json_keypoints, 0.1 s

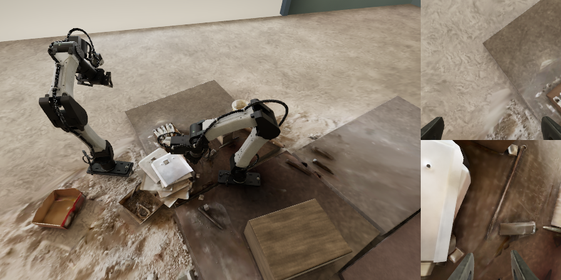R 51 -109 111, 46 13 -88, 78 -53 33, 38. L 268 370 310, 45 2 -89, 3 -100 0, 94. Camera -529 -233 887, 65 6 -75, 10 -99 0
{"right": {"points": [-4.2, -124.7, 215.9, 28.7, -94.2, 101.0, 73.8, -124.8, 120.3]}, "left": {"points": [214.9, 367.8, 417.0, 270.0, 312.6, 309.4, 266.8, 426.6, 309.8]}}

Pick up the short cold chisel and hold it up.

{"right": {"points": [21.5, -120.7, 204.0, 53.6, -93.1, 88.0, 81.4, -143.3, 98.4]}, "left": {"points": [214.7, 367.7, 417.1, 269.9, 312.5, 309.6, 266.7, 426.5, 309.9]}}
